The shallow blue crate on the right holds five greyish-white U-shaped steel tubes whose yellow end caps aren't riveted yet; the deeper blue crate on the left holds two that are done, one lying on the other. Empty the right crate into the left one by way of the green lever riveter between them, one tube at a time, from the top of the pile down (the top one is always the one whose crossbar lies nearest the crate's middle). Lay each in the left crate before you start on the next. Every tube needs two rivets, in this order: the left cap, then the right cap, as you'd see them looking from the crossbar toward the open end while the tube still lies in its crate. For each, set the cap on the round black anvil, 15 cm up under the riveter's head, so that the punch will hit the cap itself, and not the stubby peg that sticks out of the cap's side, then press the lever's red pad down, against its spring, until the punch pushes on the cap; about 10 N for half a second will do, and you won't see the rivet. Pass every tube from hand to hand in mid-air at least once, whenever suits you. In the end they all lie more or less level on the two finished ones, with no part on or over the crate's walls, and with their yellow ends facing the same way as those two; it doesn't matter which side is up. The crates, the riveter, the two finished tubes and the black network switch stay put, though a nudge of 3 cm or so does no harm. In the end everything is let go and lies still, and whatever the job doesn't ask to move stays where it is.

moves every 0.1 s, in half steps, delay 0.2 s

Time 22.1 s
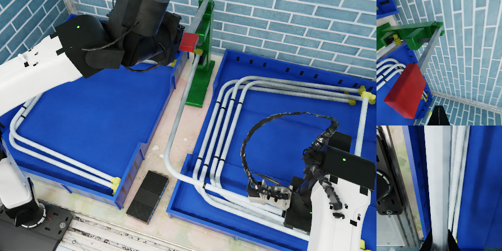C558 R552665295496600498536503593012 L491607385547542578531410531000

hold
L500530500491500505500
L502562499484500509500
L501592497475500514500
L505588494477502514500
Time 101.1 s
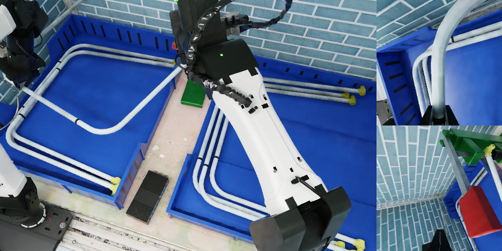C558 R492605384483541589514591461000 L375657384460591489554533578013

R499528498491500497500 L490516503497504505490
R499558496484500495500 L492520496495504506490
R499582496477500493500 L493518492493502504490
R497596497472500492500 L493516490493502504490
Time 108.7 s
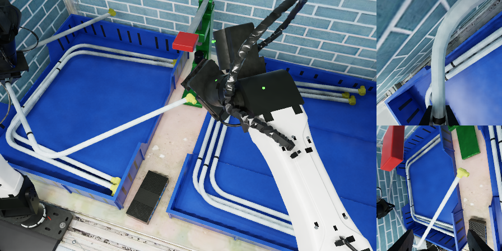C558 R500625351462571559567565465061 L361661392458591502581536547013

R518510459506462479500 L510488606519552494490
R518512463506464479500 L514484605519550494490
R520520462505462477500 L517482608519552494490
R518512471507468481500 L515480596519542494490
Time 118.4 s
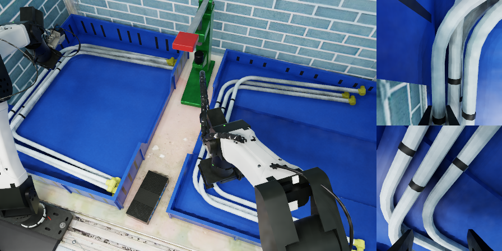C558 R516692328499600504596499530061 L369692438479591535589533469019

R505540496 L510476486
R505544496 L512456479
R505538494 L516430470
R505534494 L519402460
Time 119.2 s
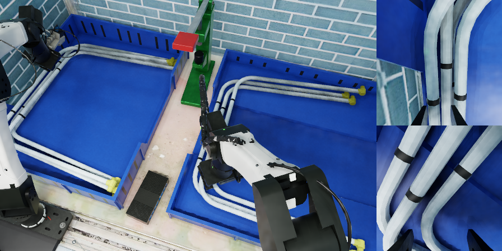C558 R516695329499600507595499530052 L370689433481594530589529466024

R512524490494500495500 L528372476515488489500
R512522492494500495500 L535378472515484483475
R514522491496500495500 L547374464516482476475
R514522491496500495500 L555364462519480473491
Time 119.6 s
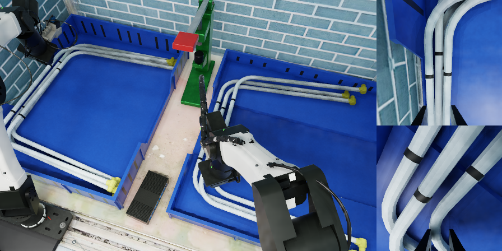C558 R514695328495600506595502531020 L375678429485594530592525469017

R514522491496500493500 L562358457520478471500
R514522491496500493500 L565364454520476469500
R514522491496502493500 L565374452517476467500
R514518491496502495512 L568380449516476465500
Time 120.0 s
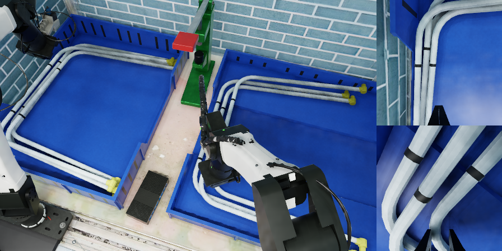C558 R514695328495600506595502531020 L382668425493595532596515477000

R514516491496502493512 L569386447516476464500
R512512492494500495507 L572390444516476464500
R509496495 L574394441514476464500
R506486498 L576400441514476464500
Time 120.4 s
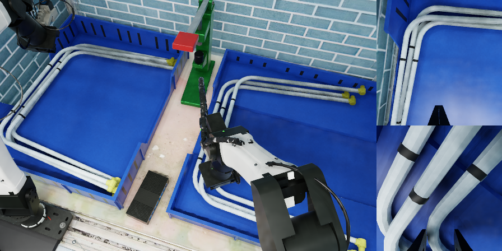C558 R515697328497600506595501531031 L392657420504593536599501487000

R506478498 L574402441514476464500
R504478501 L550420451512480471500
R505468509502506499500 L550418453512480471500
R504460513502510499500 L555418453512480471500
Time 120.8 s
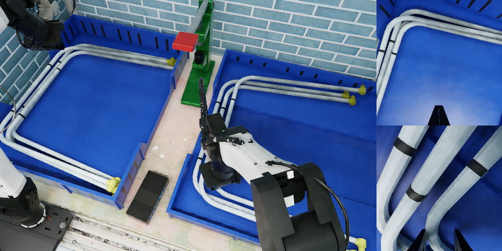C558 R516697327498600504595501531031 L404648414514590541599486495000

R505452517502514499500 L567412447513480469500
R506460513502514499500 L555418455514484472500
R509466514502520499500 L551414457516482472500
R511472515500526500500 L554412458518480469500
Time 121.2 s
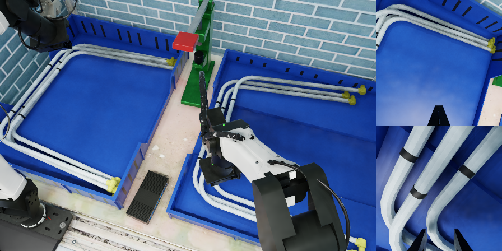C558 R516693329498600504596501529031 L413642409522588543597475502000

R512472526502532499500 L564408457516480465500
R509478522502528499500 L553414462518484471500
R509488514500526500500 L550412465518482469500
R509494508496526499500 L552412465517480467500
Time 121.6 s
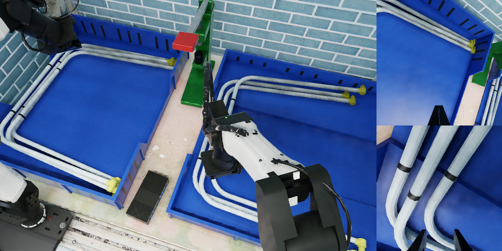C558 R516689332498600506598501520031 L422636404529584546593463508000

R510494512497526499500 L565408461518478465500
R506494513497522499500 L550414465518482469500
R506492513499522498500 L545412469518478469500
R508492512497524499500 L545410471517476467500
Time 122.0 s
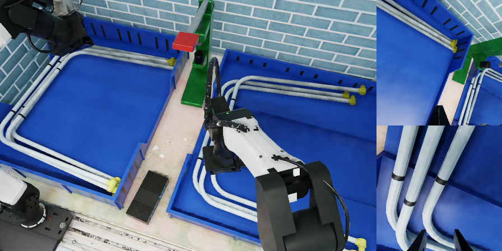C558 R517688333499600506600501510031 L433631399537579550587452512000

R509492514497526499500 L555406468518474465500
R508494512500522500500 L543410472520480469500
R509494516500526500500 L540406475519476467500
R511494522500530500500 L541404477518474465500
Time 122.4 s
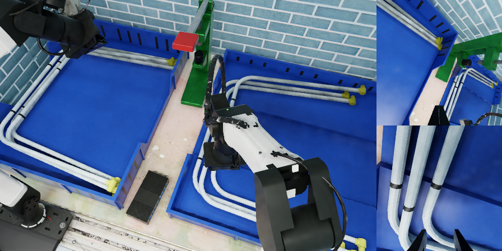C558 R517688335499600505600501502031 L442626396541575552581443517000

R512494530500534500500 L553400475520472462500
R508496525499528498500 L541402479519478467500
R508496525499528498500 L538396486520476462500
R510494524499530498500 L541390489521472460500
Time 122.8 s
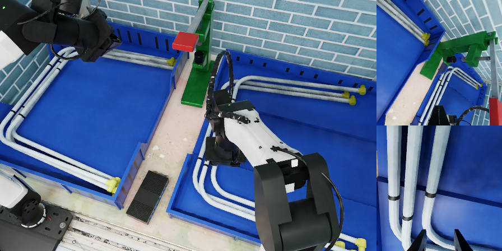C558 R518688338500600506599501489031 L454622391546569556572434522000

R512494532500534500500 L555386489522472455500
R511498534502530499500 L569390485519472452500
R508502533502524499500 L567394494516470451500
R505504530502518499500 L556400497514468452500
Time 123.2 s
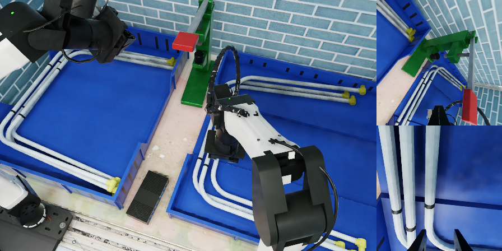C558 R519688342500600506597501477031 L464615387549561562561425524000

R506510525502512499500 L556404497512468452500
R505514523501508497500 L553408496510468453500
R505514517 L539412498510472459500
R503510518 L531426499510476465500
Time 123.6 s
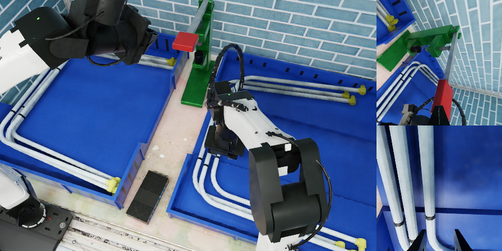C558 R519689345501600505596501471031 L478611385551553568547417529000

R503504518 L521434500510478472500
R503502518 L518438498509480476500
R503502516 L514438498510484478500
R504500513 L506440498509486482500
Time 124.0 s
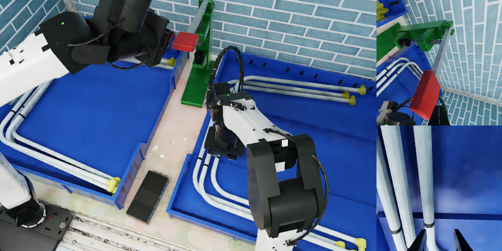C558 R519692345501600504596500471031 L486611385550549571538413533000

R504498513 L497442499510488484500
R504498511 L495442497510490486500
R504498511 L494448495511490488500
R503498510 L497450497511492488500
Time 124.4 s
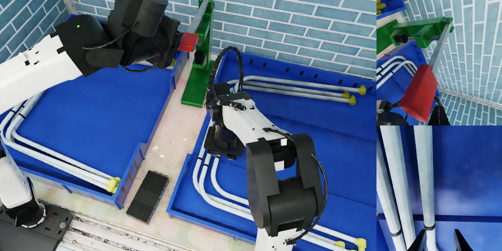C558 R519692346501600504596500471031 L491612385549548573535413534000

R504498507 L497450497511492488500
R503500503 L493444498510492486500
L489440499510492484500
L487436500510492484500
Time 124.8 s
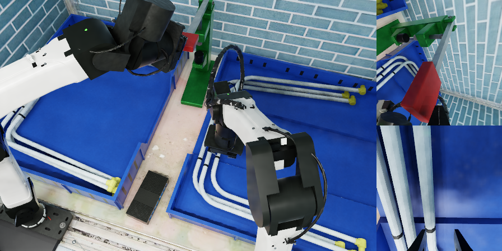C558 R520692347502600505595500469031 L492614384547549573537413534000

L487434500510494484500
L487436500510494484500
L487436498510494484500
L487444498510494486500
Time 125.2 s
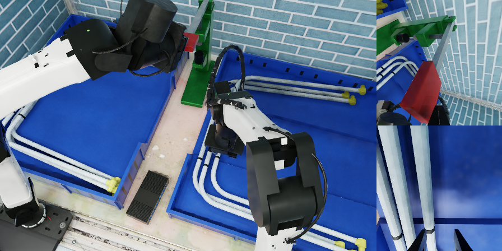C558 R520692347502600505595500469031 L493614384547549574536413534000

L488454495507496489500
L488464495506498492500
L488470495505500494500
L490478495
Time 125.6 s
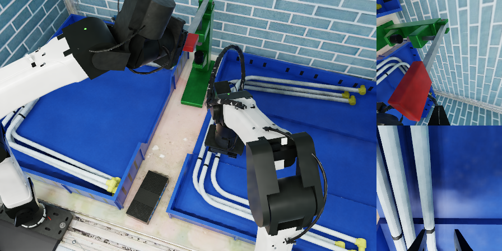C558 R520692347502600505595500469031 L492609384547545576532411532000

L495490497
hold
L503510501
L503510501
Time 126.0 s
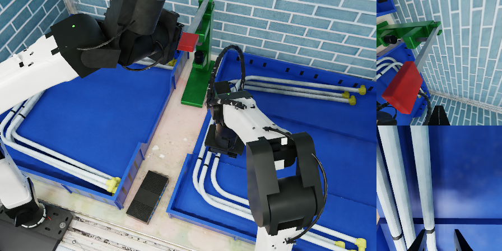C558 R520692347502600505595500469031 L491605384548541578529409531000

L504510501
L503510501
L503510501
L503510501
L504510501
L503510501
L503510501
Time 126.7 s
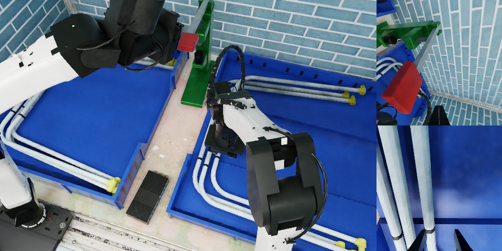C558 R520692347502600505595500469031 L491605384548541578529409530000

L503510501
L504510501
L504508501
L504508501
R500502500499500503519 L503508501
R500506500499498503519 L503508501
R498512501499498503510 L502506499
R498516501 L502504499
R500520500
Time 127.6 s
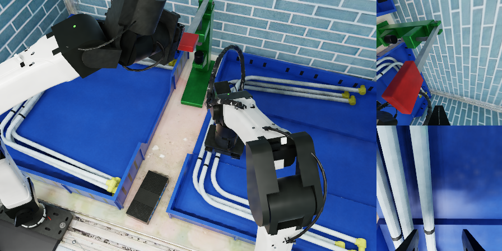C558 R520692347502600505595499469049 L491605384548542577530409530000

R499522498
R500522494
R501524491
R501524489
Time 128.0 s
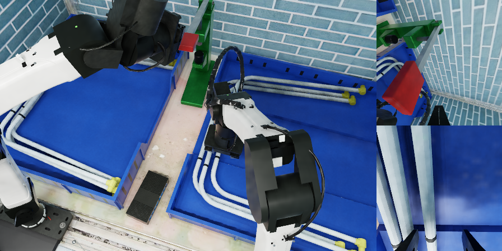C558 R520694348502600506595500469049 L491606384548542577530410530000

R501524491
R501518491
R501514491
R501510489
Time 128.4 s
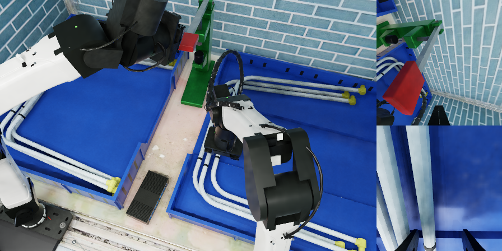C558 R520697348502600506595500469049 L491606384548542577530410531000

R501510489
R499508490
R499508490
R499506490
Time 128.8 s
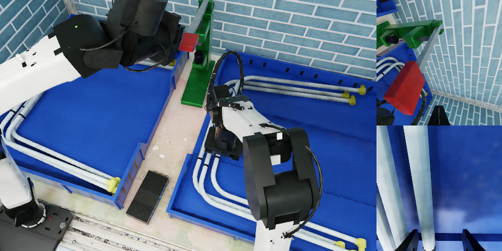C558 R520697349502600506595500469049 L491606384548542577530410531000

R500504492
R501502496
hold
hold
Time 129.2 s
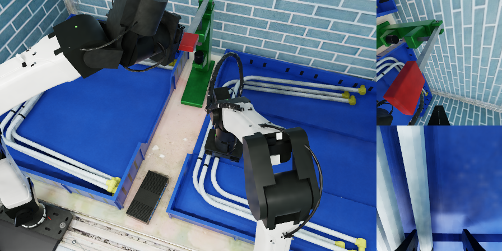C558 R520698347502600505595500469049 L491606384548542577530410531000

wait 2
R489498504500500500460 L500500500
R475498508500500500460 L501504502
R479498507499502498470 L501506502
R485498507499502498488 L503508503498498501500
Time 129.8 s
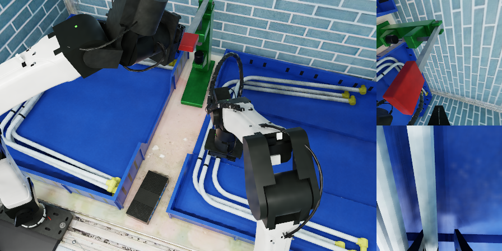C558 R519698348500600505595501470022 L491606384548542577530410531000

R489490506499502498489 L505510503
R489484506499502498489 L505512503
R487462506 L503510503
R487442506 L501508502
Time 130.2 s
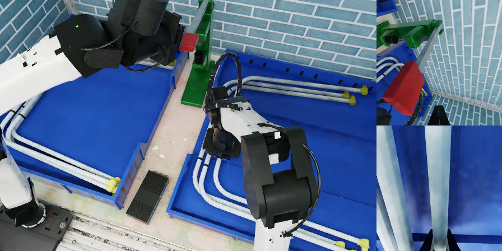C558 R518698348500600505595502469013 L492606384548542577530410531000

R489416504501498497490 L501508502
R491398505503498497490 L501508502
R497406505505498494490 L501508502
R500404481504490492490 L501508502
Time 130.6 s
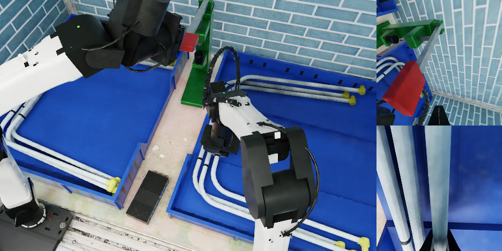C558 R516693348498600502595502470013 L492607384548543577530410531000

R504400459501480491490 L501508502
R506394439500472492490 L501506502
R508404453503474491490 L501506502
R507410450505470494490 L501506502
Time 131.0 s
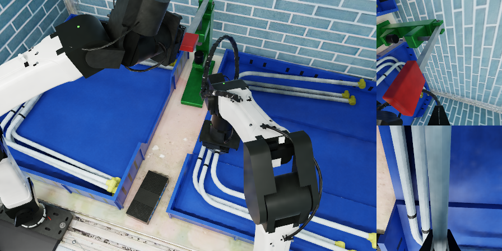C558 R515685344498600498597501474013 L492607384548543577530410531000

R505414444505466494490 L501506502
R505418442505464496490
R505422429505458496490
R508430418506454498490
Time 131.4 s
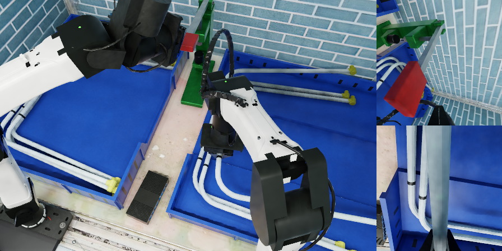C558 R515676338499600496599501485013 L492607384547543577530410532000

R509446428503460497490
R511452427506456498490
R511456427508452498490
R518462423508446498490
